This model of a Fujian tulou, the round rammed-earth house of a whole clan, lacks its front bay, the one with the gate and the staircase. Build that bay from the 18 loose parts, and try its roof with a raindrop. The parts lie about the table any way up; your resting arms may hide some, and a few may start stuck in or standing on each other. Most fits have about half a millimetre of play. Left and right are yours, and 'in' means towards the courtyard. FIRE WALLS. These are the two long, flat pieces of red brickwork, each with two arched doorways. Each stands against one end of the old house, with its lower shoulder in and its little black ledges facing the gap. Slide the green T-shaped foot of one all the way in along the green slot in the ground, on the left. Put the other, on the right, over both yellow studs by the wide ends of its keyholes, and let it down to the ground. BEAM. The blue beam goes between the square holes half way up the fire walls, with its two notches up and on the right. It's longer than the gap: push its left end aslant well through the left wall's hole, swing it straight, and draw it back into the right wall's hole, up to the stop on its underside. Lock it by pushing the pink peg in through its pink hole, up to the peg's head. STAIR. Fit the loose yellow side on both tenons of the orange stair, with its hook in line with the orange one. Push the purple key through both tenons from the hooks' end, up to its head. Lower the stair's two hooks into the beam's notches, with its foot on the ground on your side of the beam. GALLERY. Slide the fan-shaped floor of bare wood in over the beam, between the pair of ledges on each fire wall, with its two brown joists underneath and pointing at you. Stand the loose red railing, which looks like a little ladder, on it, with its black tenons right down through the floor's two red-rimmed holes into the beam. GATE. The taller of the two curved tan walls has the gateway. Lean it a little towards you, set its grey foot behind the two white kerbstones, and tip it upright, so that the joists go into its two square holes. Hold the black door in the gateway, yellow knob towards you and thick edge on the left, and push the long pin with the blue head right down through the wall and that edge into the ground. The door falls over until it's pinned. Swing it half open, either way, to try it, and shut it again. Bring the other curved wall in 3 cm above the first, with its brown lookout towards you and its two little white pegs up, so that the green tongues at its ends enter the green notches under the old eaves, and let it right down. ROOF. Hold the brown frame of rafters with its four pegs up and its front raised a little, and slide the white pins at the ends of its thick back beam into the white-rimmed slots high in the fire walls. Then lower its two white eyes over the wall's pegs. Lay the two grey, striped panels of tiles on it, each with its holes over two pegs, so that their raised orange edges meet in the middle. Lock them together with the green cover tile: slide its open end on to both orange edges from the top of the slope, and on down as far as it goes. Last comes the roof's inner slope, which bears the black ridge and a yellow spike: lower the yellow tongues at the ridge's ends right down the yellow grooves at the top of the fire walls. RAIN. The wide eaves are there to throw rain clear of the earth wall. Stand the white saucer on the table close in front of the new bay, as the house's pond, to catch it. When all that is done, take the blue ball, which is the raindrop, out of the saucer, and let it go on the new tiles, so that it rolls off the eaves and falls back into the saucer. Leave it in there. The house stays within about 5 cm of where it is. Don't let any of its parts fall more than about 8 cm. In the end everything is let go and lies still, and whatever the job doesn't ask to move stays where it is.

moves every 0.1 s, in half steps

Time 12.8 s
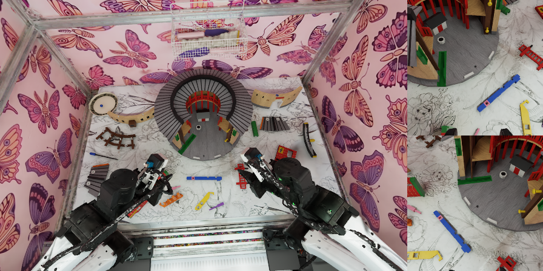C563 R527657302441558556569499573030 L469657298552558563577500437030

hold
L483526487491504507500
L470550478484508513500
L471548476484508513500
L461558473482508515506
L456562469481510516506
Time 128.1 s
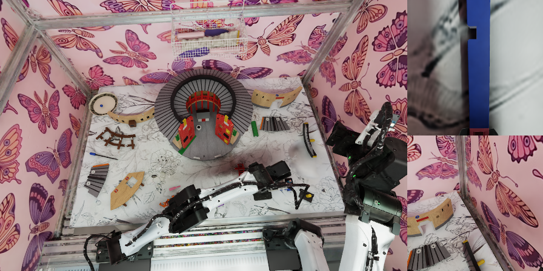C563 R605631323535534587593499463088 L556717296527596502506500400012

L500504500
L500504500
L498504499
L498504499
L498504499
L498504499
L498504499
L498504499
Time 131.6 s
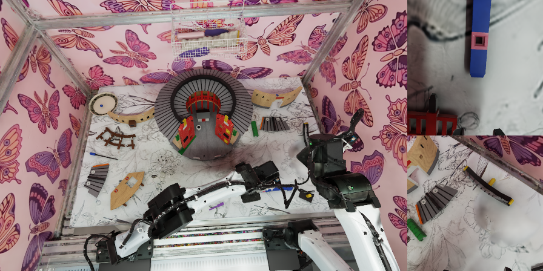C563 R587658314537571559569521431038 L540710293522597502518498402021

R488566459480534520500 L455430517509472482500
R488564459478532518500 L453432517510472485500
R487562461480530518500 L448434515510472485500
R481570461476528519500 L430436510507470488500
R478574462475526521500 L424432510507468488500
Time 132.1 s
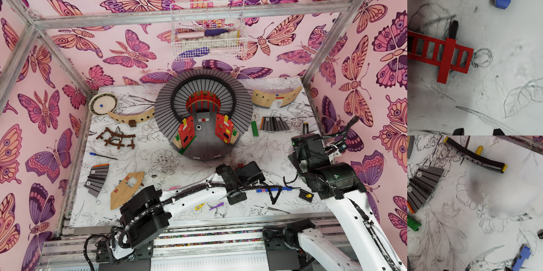C563 R582667311535581548555524420038 L526704292522597507533499406021

R474576460473524522500 L426432511509468486500
R474572460474524522500 L423438507509470488500
R480560463477518517500 L443448509509476488500
R481560461477518517500 L443450511508476490500
R479564458475518516500 L435452508508474490500
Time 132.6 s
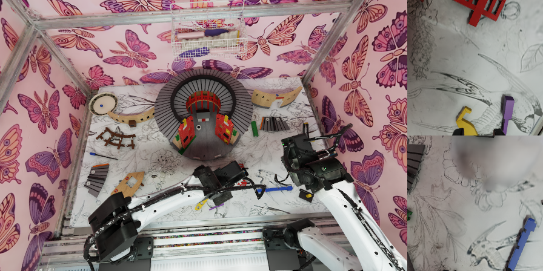C563 R576675309527588538542525413038 L512698292521597512547500412021

R476570455472520517500 L418450501507472492500
R481562459474516514500 L435452503507476492500
R481558461475518514500 L435452503507476492500
R479560460475518516500 L427458500504476495500
R475566459474518518500 L410460496503472497500
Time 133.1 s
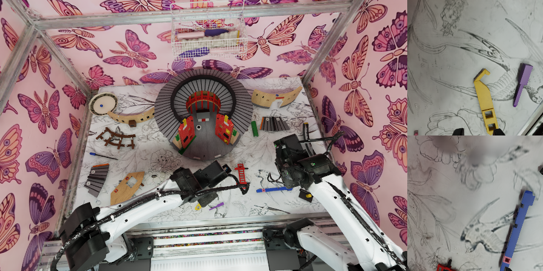C563 R571684306519594527531520407038 L498693291521597516559500420021

R482556461475516514500 L428460499506478496500
R481554461477516515500 L429462497506478496500
R479556460477516517500 L421466494503476497500
R478564457474518518500 L407466493503472499500
R483554460476514512500 L426468493505478498500
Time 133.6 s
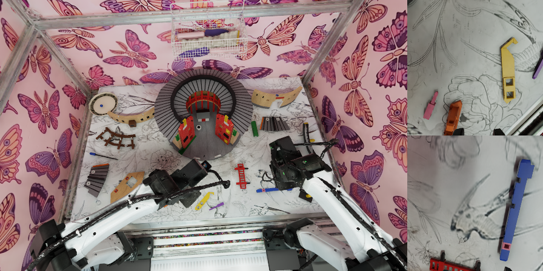C563 R566692304510598518520516403038 L484688291519596519570501429021

R487550461477514511500 L426468492505480498500
R492550459476514508500 L421470489503478499500
R492556454473514509500 L407468491503474499500
R497546456474512505500 L427472490503480499500
R497542456476512506500 L428474488504482500500
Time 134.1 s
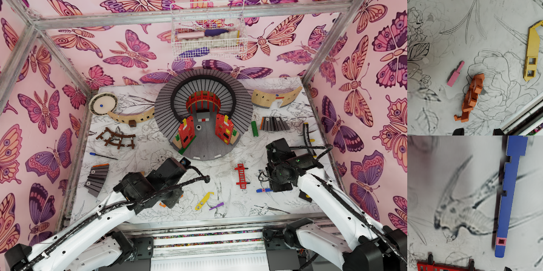C563 R562698302503599511513510401038 L470682290517596523579500439021

R496542458476512506500 L422476486502480501500
R497548452474512505500 L409472487503478499500
R502540456478508502500 L410468490505476498500
R506528462483506500500 L423470490506480496500
R509518465484504498500 L438476489505484498500
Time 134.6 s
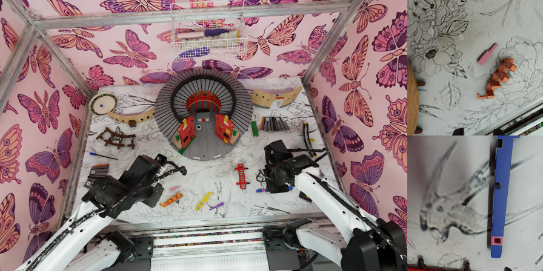C563 R560703300499600507508507401038 L455677290513595527589501454021

R511516466484504496500 L450482490505490498500
R511516464484504496500 L461486490505492498500
R511516464484502496500 L467486492505494498500
R513514466484502496500 L473488492503496497500
R510510474487502495500 L477488493504496495500
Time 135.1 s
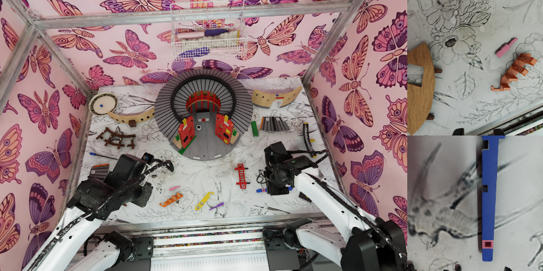C563 R561704297499600503507503400038 L447675290510595528592502461021

R506506483493500497500 L481486493506498496500
R504502491 L483484494508498495500
R502500494 L485484494508498496500
L486486497506498496500
L491488496506498496500
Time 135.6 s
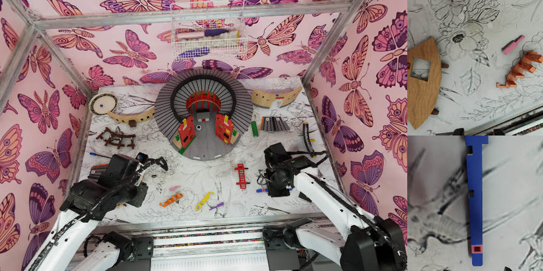C563 R562705295500600499507499400038 L444674289510595529593501464021

L497486497506500496500
L499486497508502496500
L501486498508502495500
L501486498508502495500
L501486498508502495500
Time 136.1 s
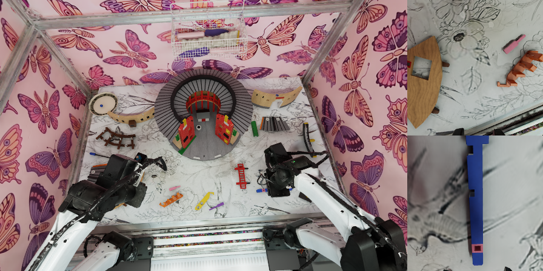C563 R562705295500600500507500400038 L444674289510595529593501464021

L500488500508502496500
L502494501
hold
hold
hold
R497512507504496501500
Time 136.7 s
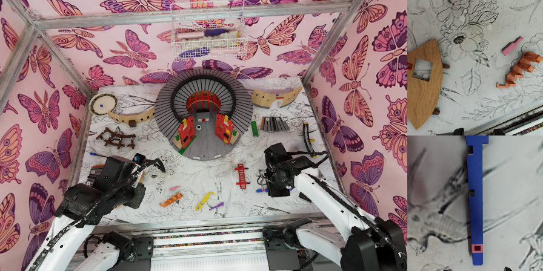C563 R562705295500600500507500400038 L444673289511594531593501463021

R494526515506492502500
R494538515506492502500
R494546515506496502500
R496544511
R496540509502498501500
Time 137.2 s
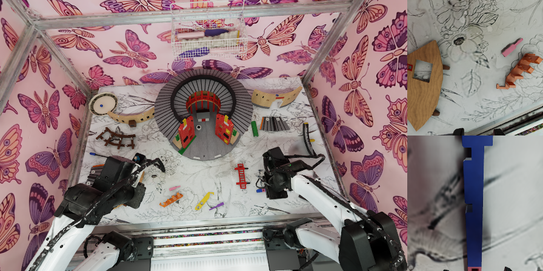C563 R562712295500600500509500400038 L444673289512594532593501463021

R496530511
R496526509
R497520507
R498518506500498500500
R498514506
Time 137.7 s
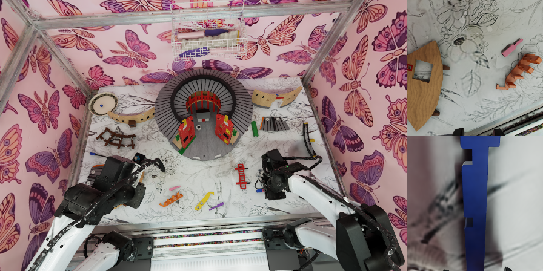C563 R562716295500600500510500400038 L444673289512594532593501463021

R499514502
R499510502
R499508502
R499504504
R499504504
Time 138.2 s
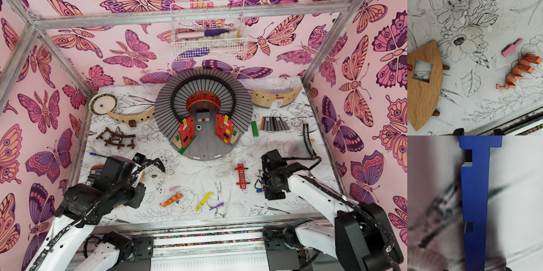C563 R562717295500600500510500400038 L444673289512594532593501463021

R499504502
R499504502
R499502502498500499462
R499502502498500499462
R499500502500500500483
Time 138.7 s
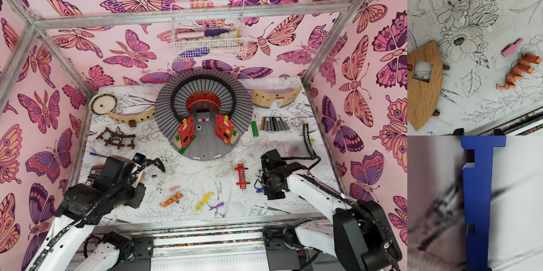C563 R562717295500600500510500401011 L444673289512594532593501463021

R499500502500500500489
R499500502500500500489
R499500502500500500489
R501490498
R502480494498500499490
R501462496
R500446500
R499434504
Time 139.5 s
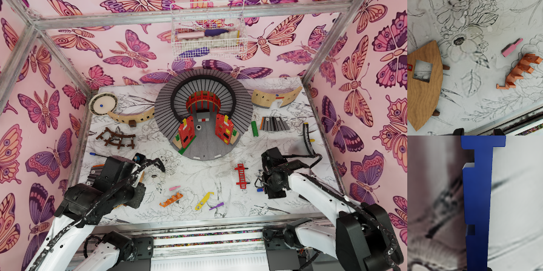C563 R562713296500600500510500401012 L444673289512594532593501463021

R500434500502500501490
R503454493
R504472489
R505486487
R503488493
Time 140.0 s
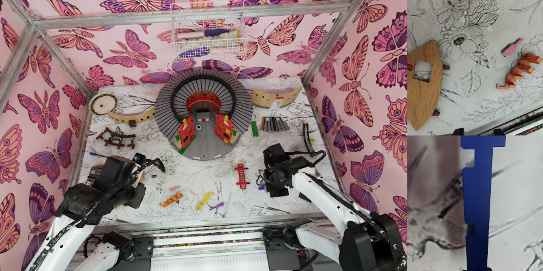C563 R562707296500600499510499401012 L444673289512594532593501463021

R500488496
R499488497
R500490500
R499492502
hold
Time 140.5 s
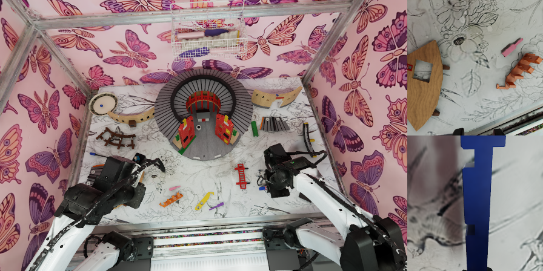C563 R562706295500600500510500401012 L444673289512594532593501463021

hold
hold
hold
R486496520511498498490
R473492539522496493490
R452488555535492492490
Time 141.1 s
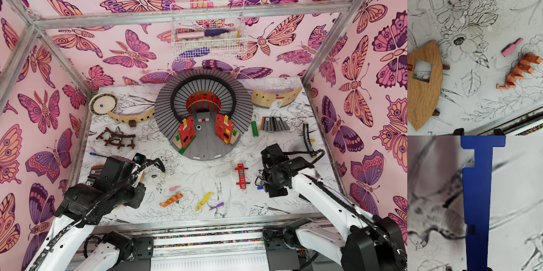C563 R559705297501600504514504401012 L444673289512594532593501463021

R441484567541492492490
R452488559536496494490
R450484560538498495490
R441484559538496495490
R438484556536494496490
